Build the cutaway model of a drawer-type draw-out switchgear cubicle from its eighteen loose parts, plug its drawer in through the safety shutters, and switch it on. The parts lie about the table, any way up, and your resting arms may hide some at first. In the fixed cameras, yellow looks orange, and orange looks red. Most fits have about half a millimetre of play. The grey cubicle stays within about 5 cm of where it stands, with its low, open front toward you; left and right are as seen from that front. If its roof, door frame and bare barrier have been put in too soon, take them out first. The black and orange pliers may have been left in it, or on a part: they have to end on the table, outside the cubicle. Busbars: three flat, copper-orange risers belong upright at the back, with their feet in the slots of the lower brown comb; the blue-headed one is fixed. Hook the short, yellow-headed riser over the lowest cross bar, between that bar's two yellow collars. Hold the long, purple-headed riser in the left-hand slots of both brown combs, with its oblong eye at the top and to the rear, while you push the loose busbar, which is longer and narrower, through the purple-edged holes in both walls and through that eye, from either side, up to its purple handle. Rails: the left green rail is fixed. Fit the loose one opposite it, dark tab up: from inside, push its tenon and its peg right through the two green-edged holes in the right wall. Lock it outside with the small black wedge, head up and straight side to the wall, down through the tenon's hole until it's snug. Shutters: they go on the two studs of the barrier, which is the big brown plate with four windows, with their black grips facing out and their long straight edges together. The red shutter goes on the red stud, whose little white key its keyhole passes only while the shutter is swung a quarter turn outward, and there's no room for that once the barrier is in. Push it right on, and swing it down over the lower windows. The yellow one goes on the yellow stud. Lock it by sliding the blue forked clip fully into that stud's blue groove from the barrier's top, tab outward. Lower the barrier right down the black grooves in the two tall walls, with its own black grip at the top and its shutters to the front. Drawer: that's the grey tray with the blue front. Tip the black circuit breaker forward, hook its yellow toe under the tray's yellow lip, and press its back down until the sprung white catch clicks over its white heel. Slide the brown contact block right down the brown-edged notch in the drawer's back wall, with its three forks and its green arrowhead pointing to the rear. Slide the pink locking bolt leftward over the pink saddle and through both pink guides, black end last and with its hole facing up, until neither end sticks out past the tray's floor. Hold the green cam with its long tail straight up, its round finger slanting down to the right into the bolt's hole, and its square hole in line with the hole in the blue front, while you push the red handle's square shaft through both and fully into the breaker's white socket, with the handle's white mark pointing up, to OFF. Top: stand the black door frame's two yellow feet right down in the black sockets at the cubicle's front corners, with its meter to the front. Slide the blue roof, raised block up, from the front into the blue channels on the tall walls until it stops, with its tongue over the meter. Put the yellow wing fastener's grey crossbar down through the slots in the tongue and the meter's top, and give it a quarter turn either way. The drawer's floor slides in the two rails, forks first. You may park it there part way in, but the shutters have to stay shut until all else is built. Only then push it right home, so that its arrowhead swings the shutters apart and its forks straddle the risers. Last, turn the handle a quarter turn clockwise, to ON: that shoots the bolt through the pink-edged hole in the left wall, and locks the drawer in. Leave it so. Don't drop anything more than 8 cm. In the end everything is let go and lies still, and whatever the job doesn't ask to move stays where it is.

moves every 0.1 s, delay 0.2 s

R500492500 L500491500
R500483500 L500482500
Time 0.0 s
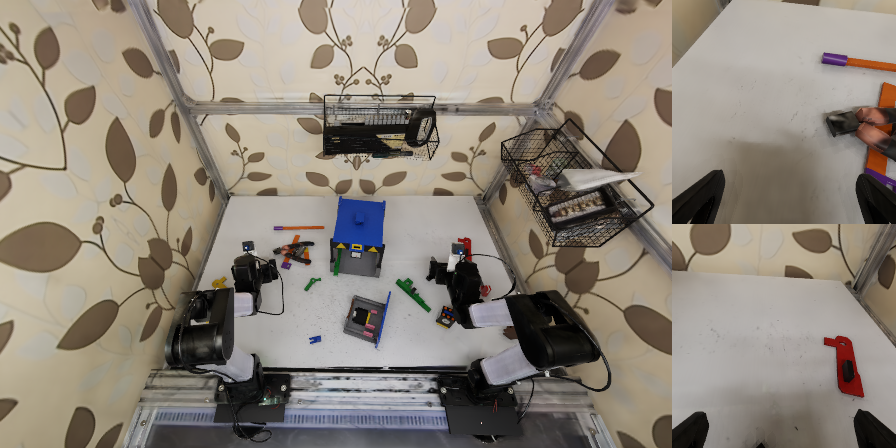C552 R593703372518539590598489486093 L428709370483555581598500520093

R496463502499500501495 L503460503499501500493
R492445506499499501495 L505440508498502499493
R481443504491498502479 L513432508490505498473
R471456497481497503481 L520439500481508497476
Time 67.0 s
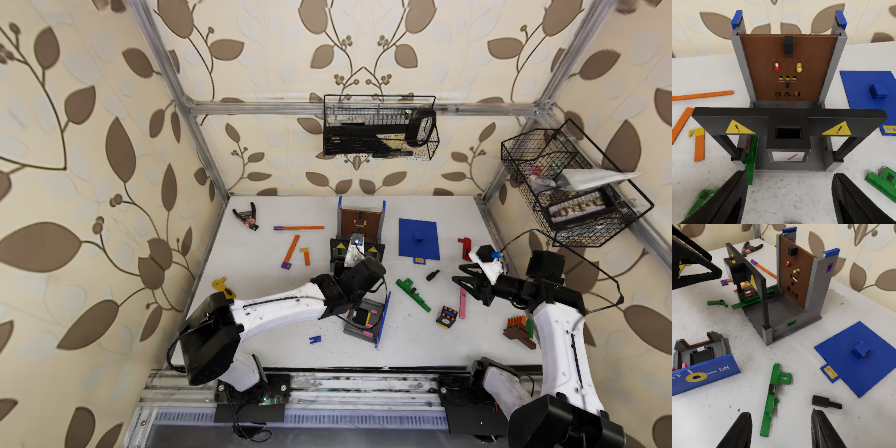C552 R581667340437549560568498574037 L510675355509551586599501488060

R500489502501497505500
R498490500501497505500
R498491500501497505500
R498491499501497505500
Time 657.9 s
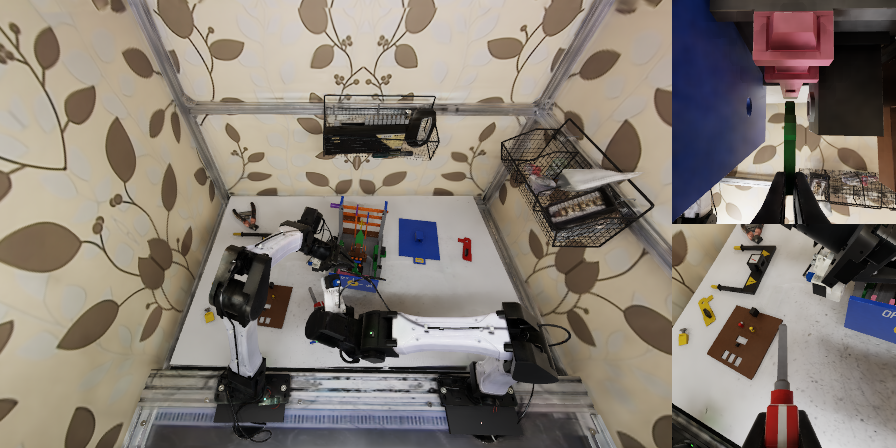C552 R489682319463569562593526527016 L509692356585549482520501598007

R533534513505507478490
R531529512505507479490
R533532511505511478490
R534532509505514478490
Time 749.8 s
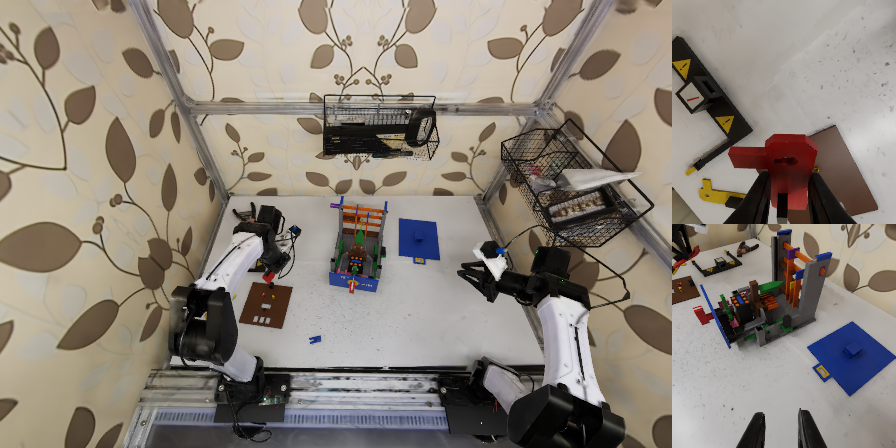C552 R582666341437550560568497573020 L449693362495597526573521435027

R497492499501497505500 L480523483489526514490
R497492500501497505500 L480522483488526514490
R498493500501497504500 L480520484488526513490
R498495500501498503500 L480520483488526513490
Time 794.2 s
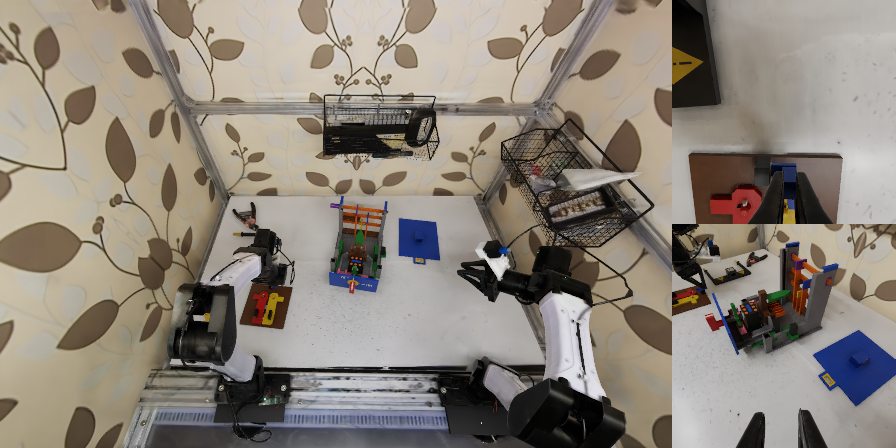C552 R581664341433546558565499576021 L445712357501597525600502491009

L503507500
L502507499
L502507497
L502506497
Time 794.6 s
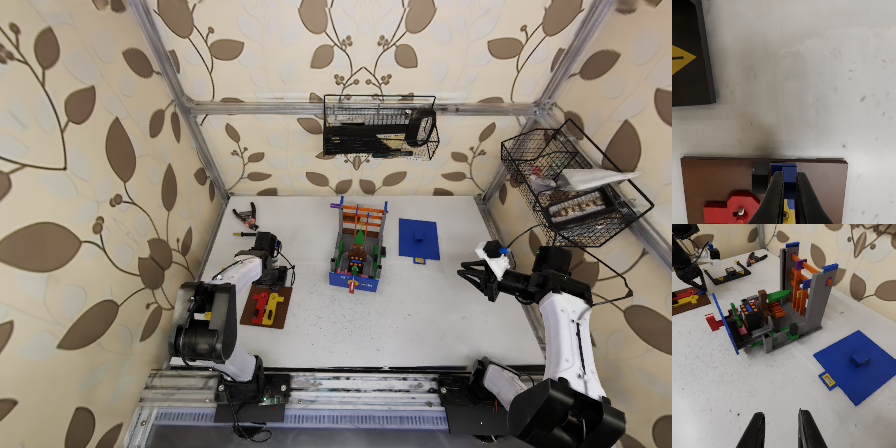C552 R581664341433546558565499576021 L445715356500597526600502492009

L500505496
L499504495
L499502496
L501500498
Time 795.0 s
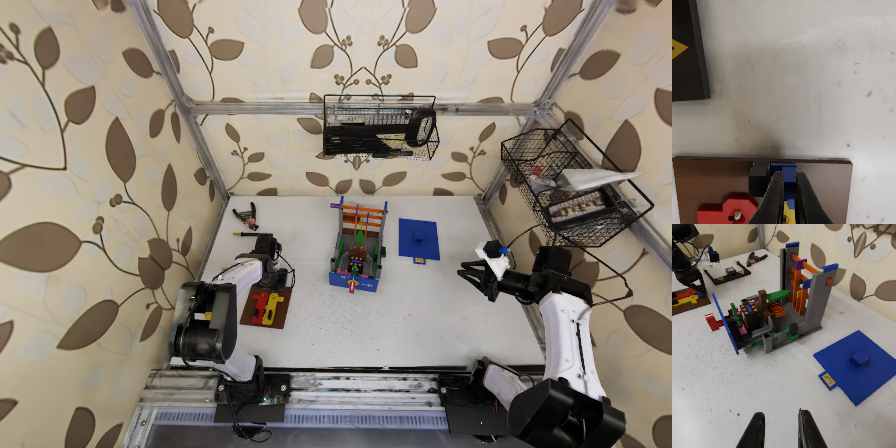C552 R581664341433546558565499576021 L445717355500597525600502492009

hold
hold
hold
hold
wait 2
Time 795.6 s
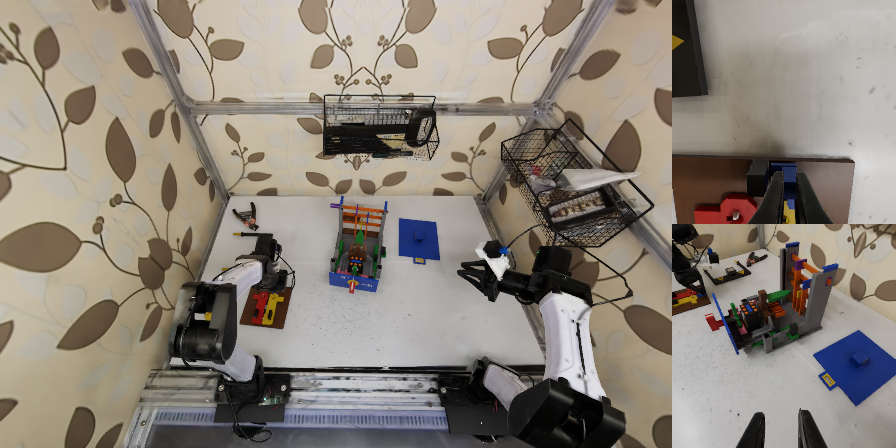C552 R581664341433546558565499576021 L445717355500597526600502492009

hold
hold
hold
L500500498
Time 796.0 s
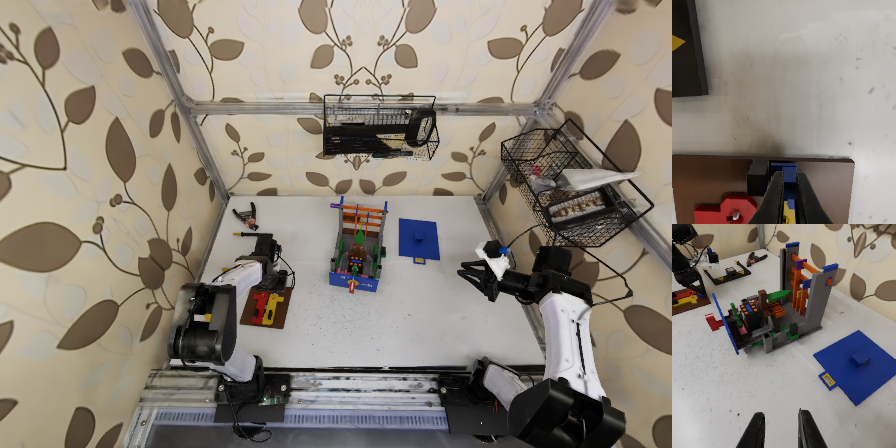C552 R581664341433546558565499576021 L445717355500596526600502491009

L500500496
L500500496
L500500495
L500500496
L500500496
L500500496
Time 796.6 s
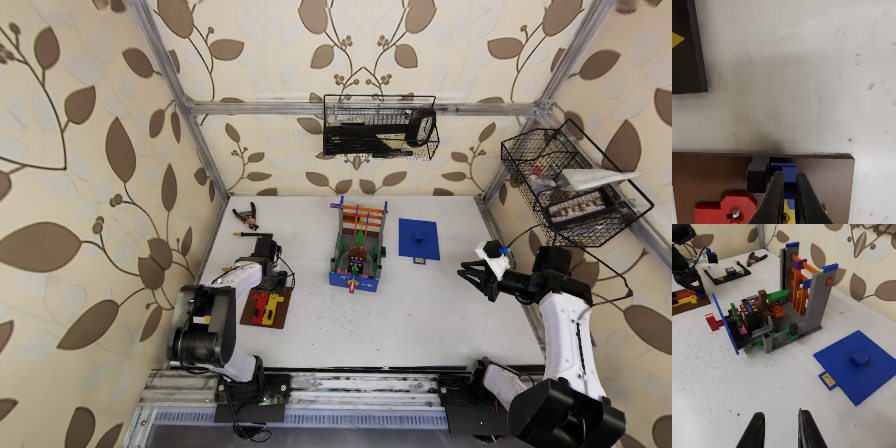C552 R581664341433546558565499576021 L445717354500596527600502491009

L500500496
L500500497
L500500497
L500500497
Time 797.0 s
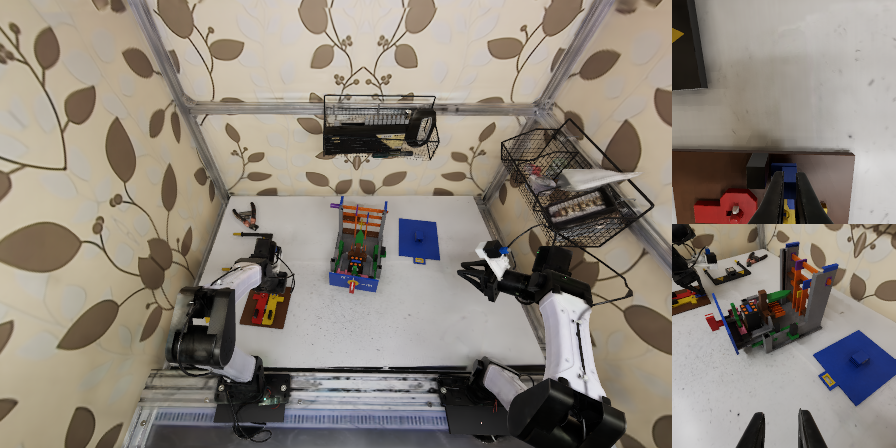C552 R581664341433546558565499576021 L445717353500596527600502491009

L500500497
L499500497
L499500497
L499500496
L499500497
L499500497
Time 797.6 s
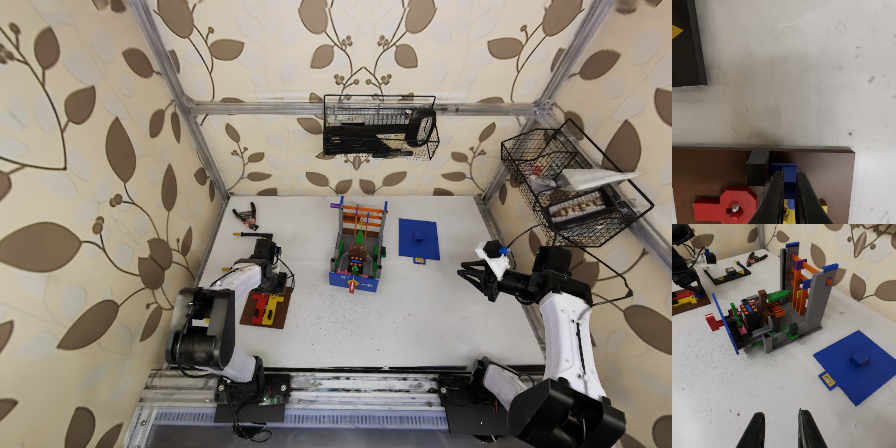C552 R581664341433546558565499576021 L445717352500596527600502491009

L499500498
L499500498
hold
L499500498
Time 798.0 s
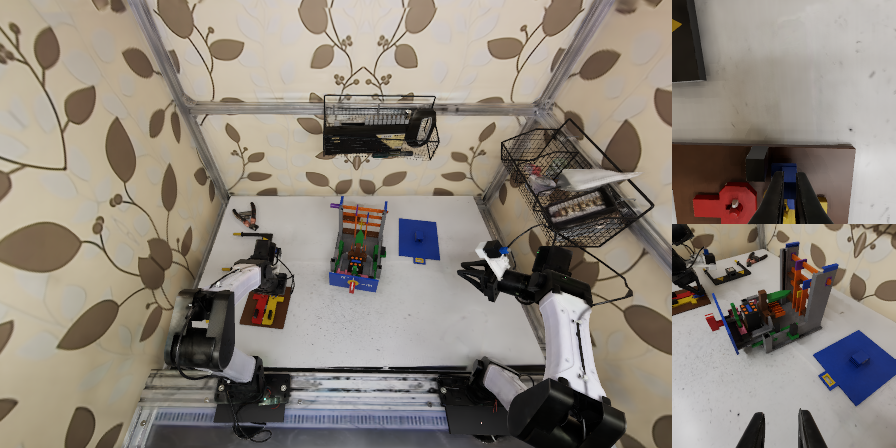C552 R581664341433546558565499576021 L445717352500596526600502491009

L499500498
L499500498
hold
L499500498
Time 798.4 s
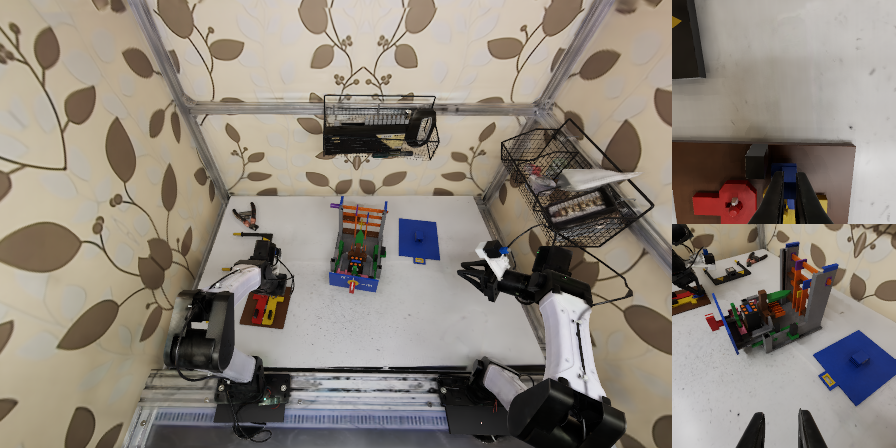C552 R581664341433546558565499576021 L445717351500597526600502491009

hold
hold
L500500499
hold
L500500498
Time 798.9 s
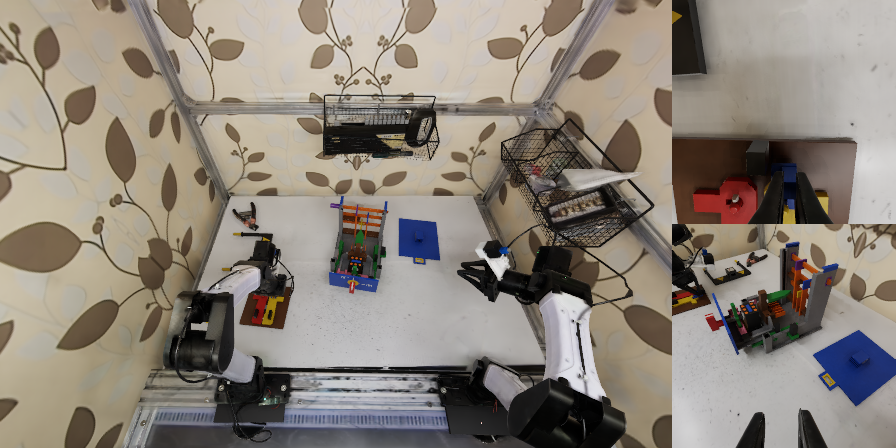C552 R581664341433546558565499576021 L445717351500597526600502491009

L500500496
L499500493
L499500493
L500501496
L500501498
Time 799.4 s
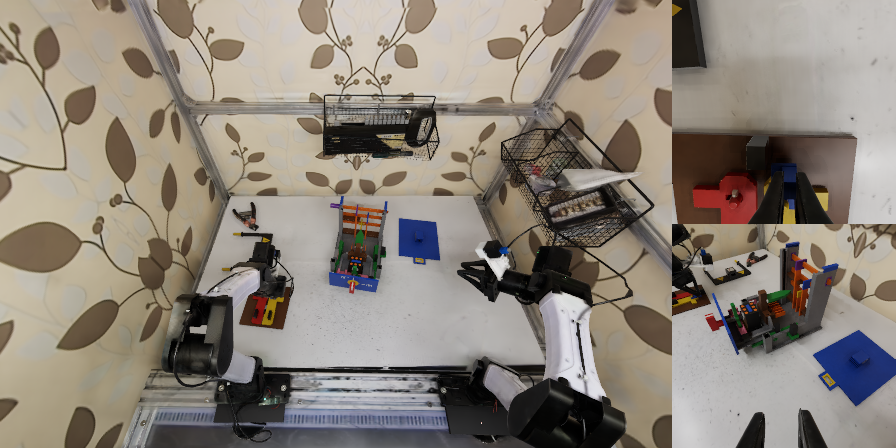C552 R581664341433546558565499576021 L445717349500596526600502491009

hold
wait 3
L500501500500499500514
L500500500500499500511
L500500500500499500508
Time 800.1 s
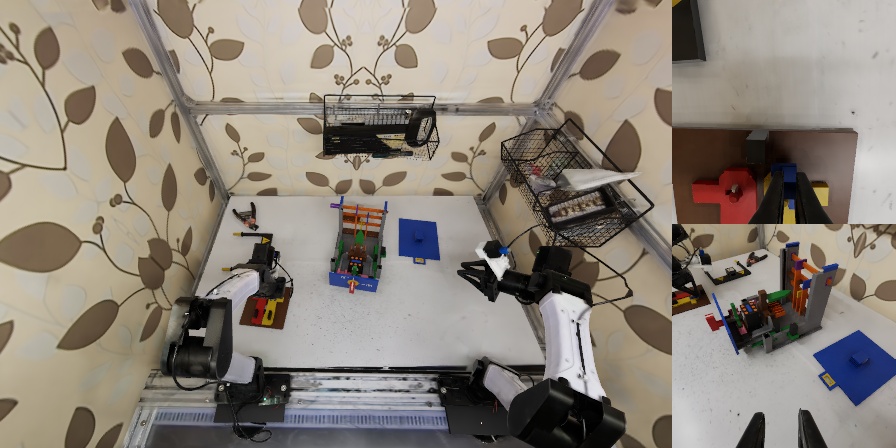C552 R581664341433546558565499576021 L445717349500596526600502491010

L500499502
L501498503
L501498503
L501498503
L500498503
L501493506502500500500
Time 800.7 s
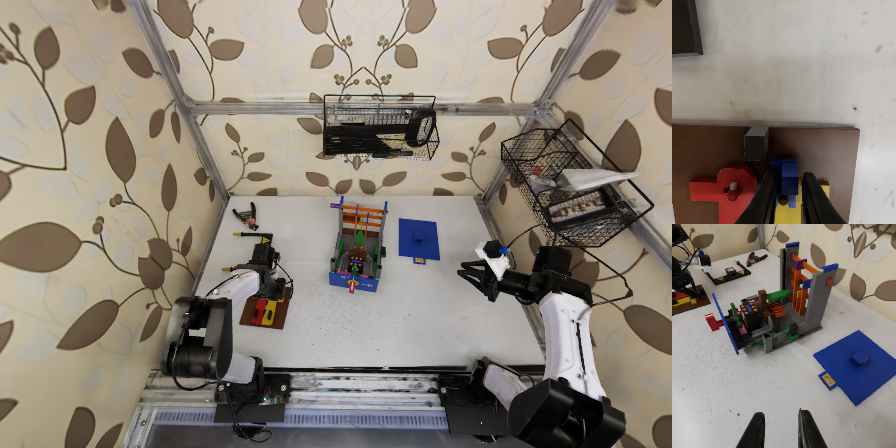C552 R581664341433546558565499576021 L445717348500597525600502491019

L501488509503500500500
L501483507503500500500
L500478505503500500500
L499479497
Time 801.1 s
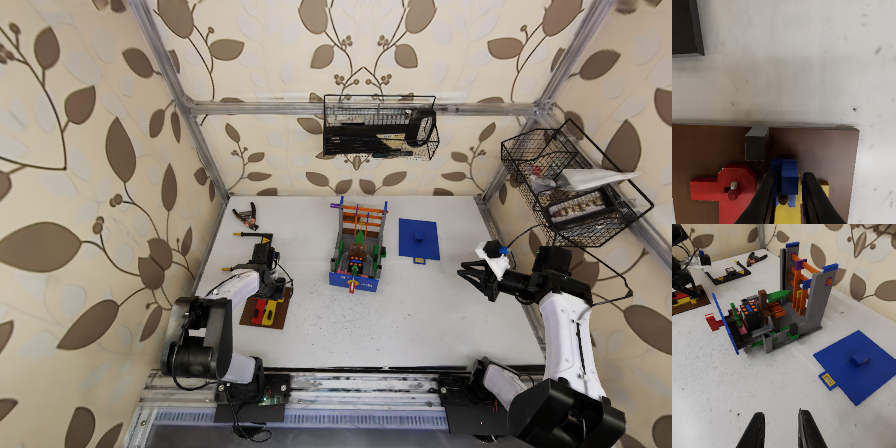C552 R581664341433546558565499576021 L445716349500597526600502492019

L498482490499500500500
L499489490
L500494494
L500496499
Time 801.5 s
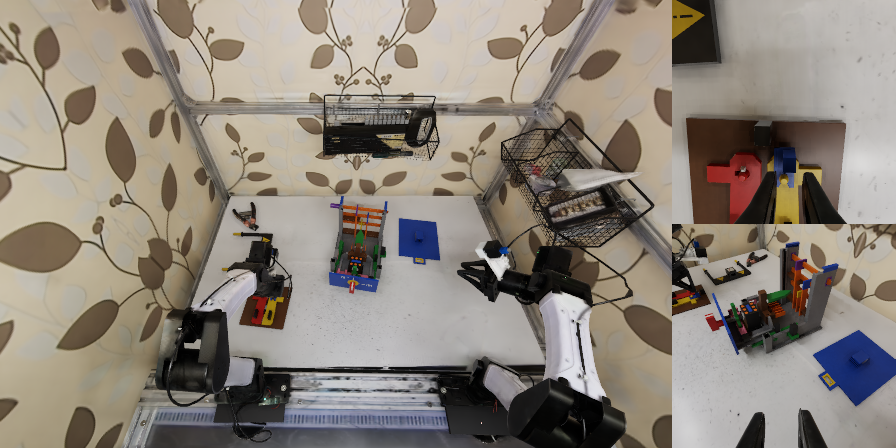C552 R581664341433546558565499576021 L444711347500596528600502492019

L500496501
L500495503
L500495504
L500496504
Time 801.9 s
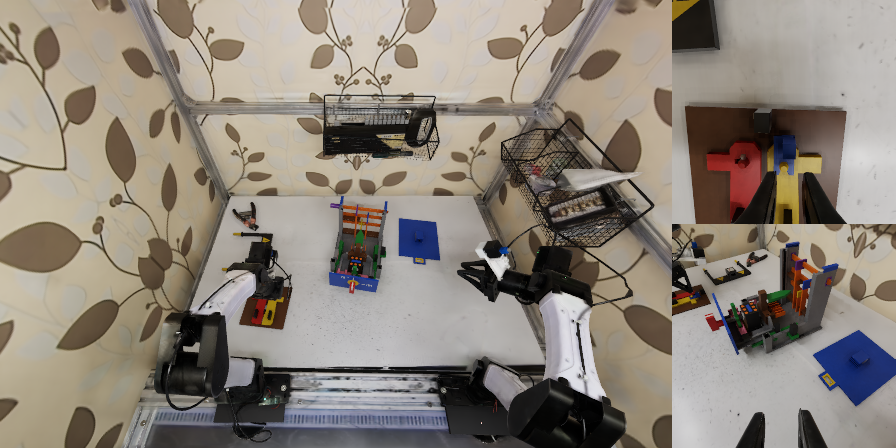C552 R581664341433546558565499576021 L444711346500597526600502492019

L500498502
hold
hold
hold
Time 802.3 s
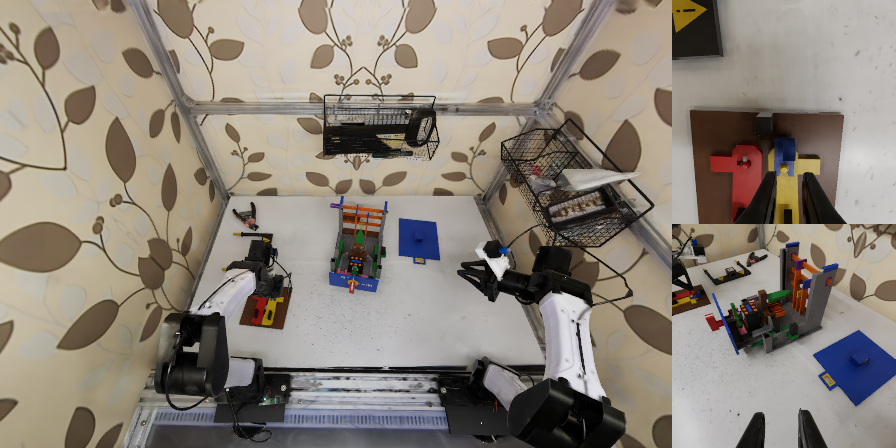C552 R581664341433546558565499576021 L444710346500596527600502492019

hold
L499490504496500501500
L498479507493500501500
L497474513487500502507
L495478511480501503507
L493488505473501504509
L492493500470501504505
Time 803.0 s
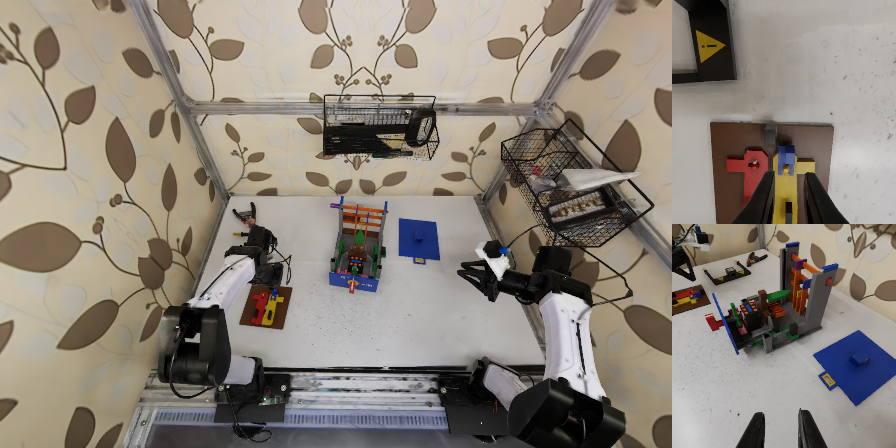C552 R581664341433546558565499576021 L444701353500597524600502492023

L491496495469501504506
L490496493468501504500
L490508489471501503500
L491518484473501503500
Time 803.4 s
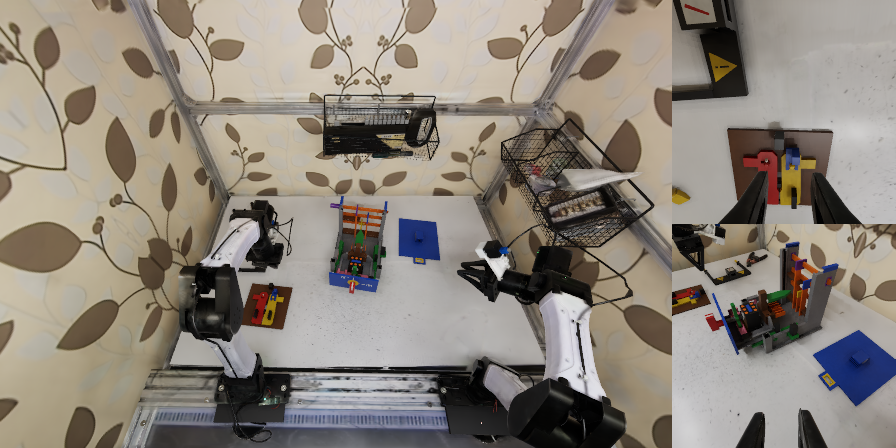C552 R581664341433546558565499576021 L443696363497600500600503491033

L493524480477501502500
L495519483482501502500
L496514486489501501500
L496512488492501501500
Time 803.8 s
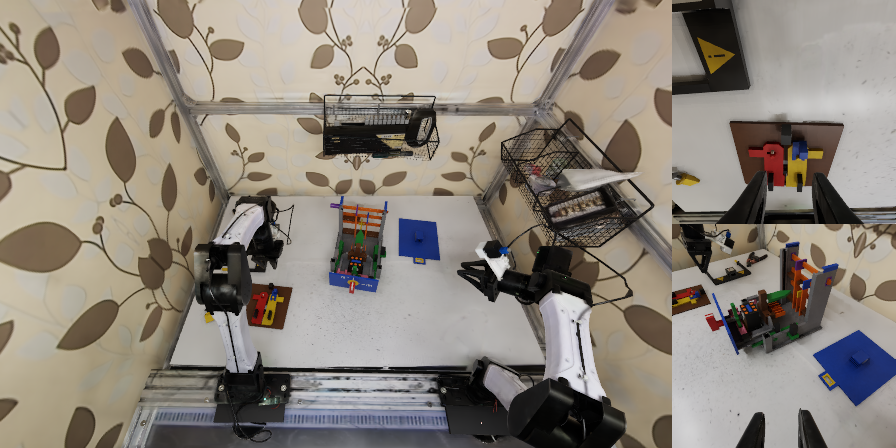C552 R581664341433546558565499576021 L441701363496598480599502490033

L497513488494501501500
L497516487494501501500
L497518487494501501500
L497517489495501501500
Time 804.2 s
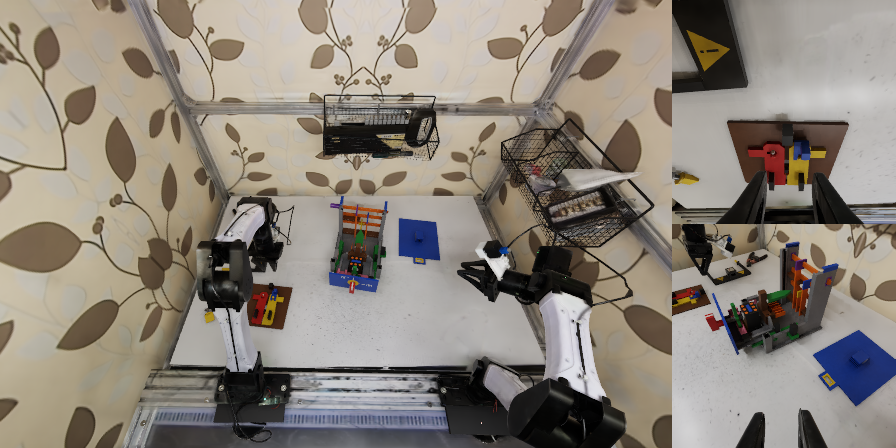C552 R581664341433546558565499576021 L441703362496597478599502490033

L497515491496500502500
L498513491496500502500
L498510492496500501500
L498509492496500501500
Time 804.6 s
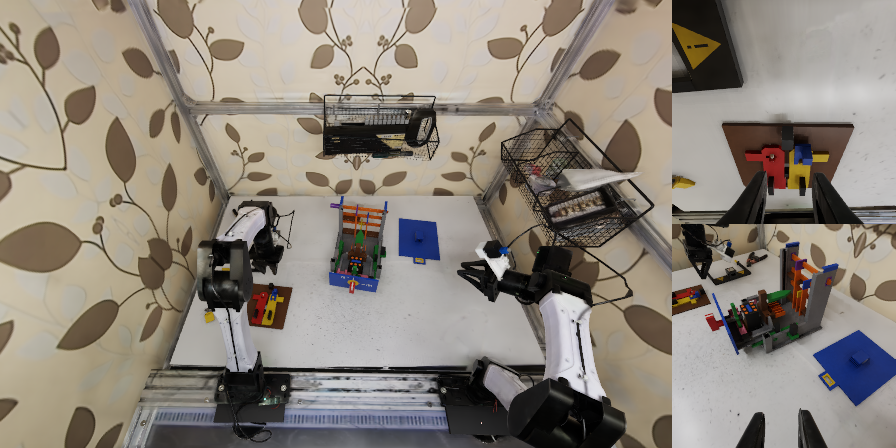C552 R581664341433546558565499576021 L441705361495597477599502489033

L498508491496500501500
L498508491495500501500
L498507492496500501500
L499504495497500501500
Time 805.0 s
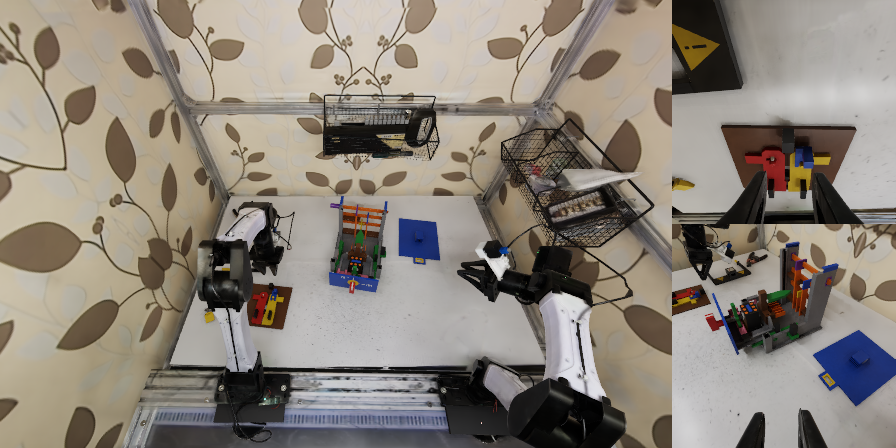C552 R581664341433546558565499576021 L441706360495597476599502489033

L499504495
L500503497
L500502498
hold
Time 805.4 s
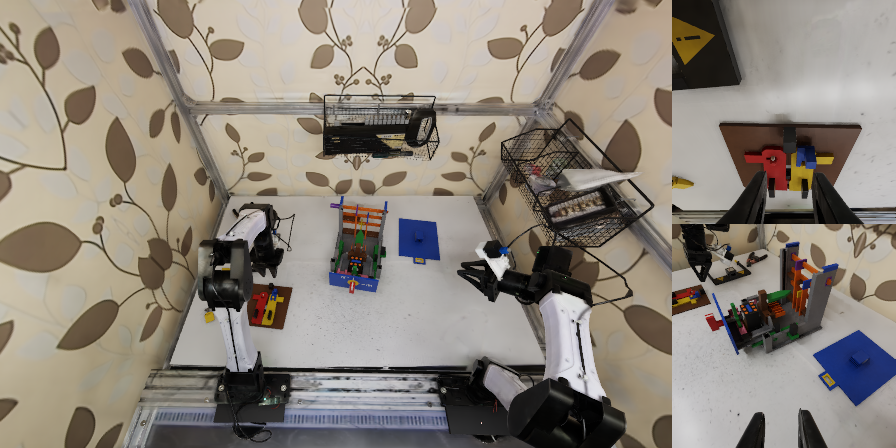C552 R581664341433546558565499576021 L440707359494597475599503489033

hold
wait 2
L500507497
L500514494
L500520493
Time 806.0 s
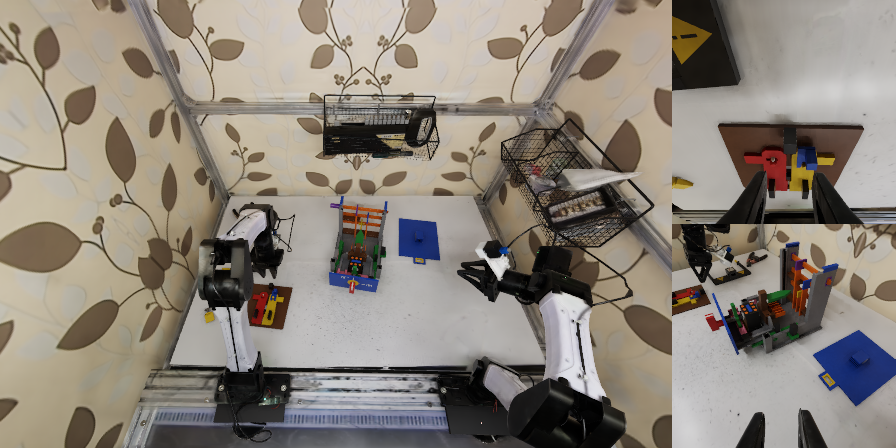C552 R581664341433546558565499576021 L440708359494596474599503489033

L500519498
L500516503503500500500
L500513506504500500500
L500512506504500500500
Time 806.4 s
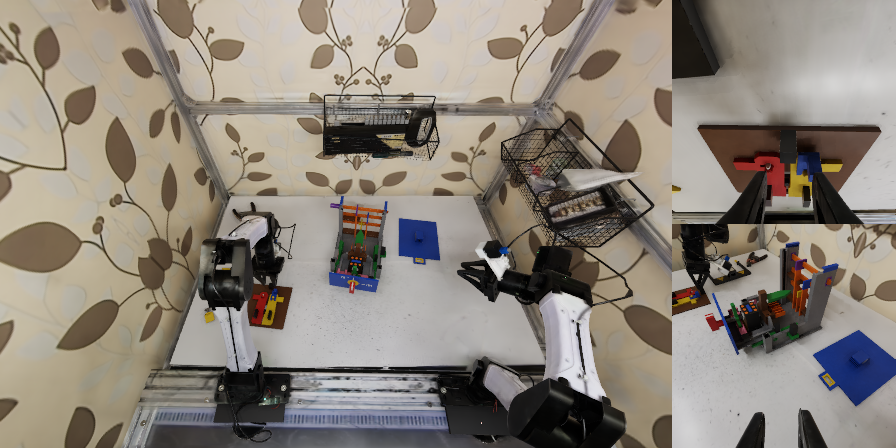C552 R581664341433546558565499576021 L440714355494595470599502489033

L499512505503500500500
L499508505
L499508505
L500508504
